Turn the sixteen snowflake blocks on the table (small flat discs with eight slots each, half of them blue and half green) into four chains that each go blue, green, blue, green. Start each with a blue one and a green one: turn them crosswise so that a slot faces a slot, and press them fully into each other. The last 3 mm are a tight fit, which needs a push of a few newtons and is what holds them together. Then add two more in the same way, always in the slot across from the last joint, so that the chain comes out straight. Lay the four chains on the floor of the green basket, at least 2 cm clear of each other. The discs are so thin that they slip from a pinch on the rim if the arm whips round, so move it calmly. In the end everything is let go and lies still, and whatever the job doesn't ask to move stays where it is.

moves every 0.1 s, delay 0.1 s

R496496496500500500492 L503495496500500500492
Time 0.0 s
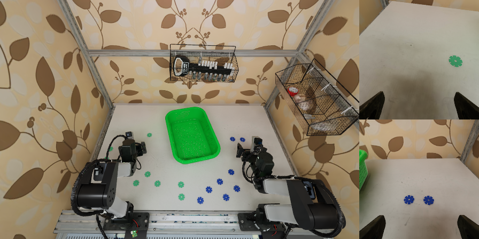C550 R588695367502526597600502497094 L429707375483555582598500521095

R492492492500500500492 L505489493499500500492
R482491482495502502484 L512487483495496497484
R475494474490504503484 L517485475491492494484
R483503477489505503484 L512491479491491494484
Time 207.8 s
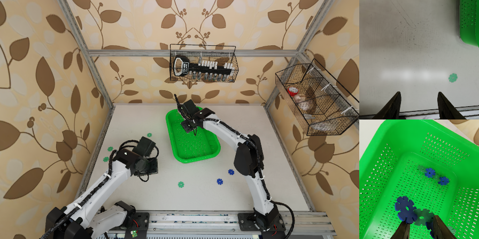C550 R508690395485584551579480557031 L463690329515596525598483508050

R507555505496489479490
R506550503495491484490
R506541497494494488490
R507538494493496490490
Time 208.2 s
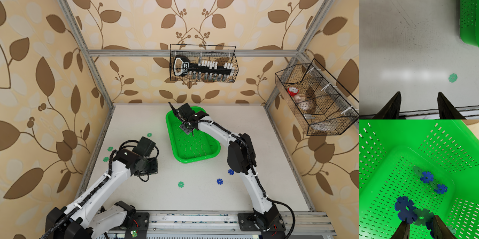C550 R509700401492584554569465563031 L463690329515596525598483508050

R506538492493497492490
R506540491492498493490
R507543489491498493490
R508542486489499493490
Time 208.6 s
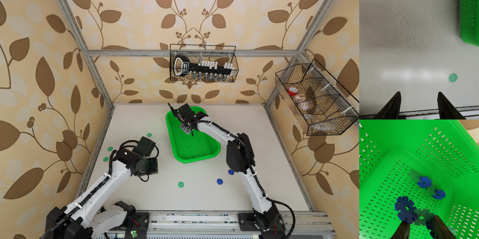C550 R509701404492582557568462563031 L463690329515596524598483508050

R509544484489499492490
R508545483488499492490
R508545483488499492490
R508545483488499492490
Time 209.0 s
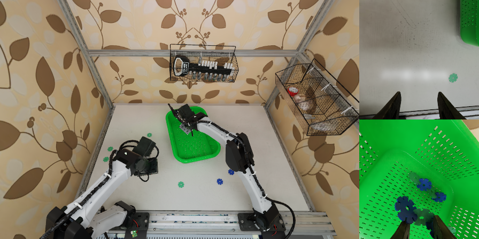C550 R509703405492582557568462563031 L463690329515596524598483508050

R508543483489499493490
R508538483489499493490
R508535483490499494490
R509536481489499493490
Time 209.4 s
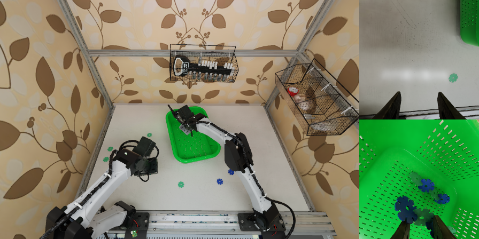C550 R508705406493582557568462563031 L463690329515596524598483508050

R509536481489499493490
R509537479488499492490
R510538479488499492490
R510536480488499493490
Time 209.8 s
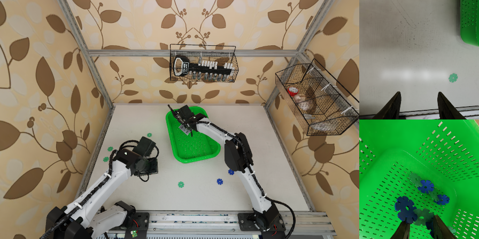C550 R508706406493582557568462563031 L463690329515596524598483508050

R508529482490499494490
R504516487493499496490
R500503493497499499490
R499497497
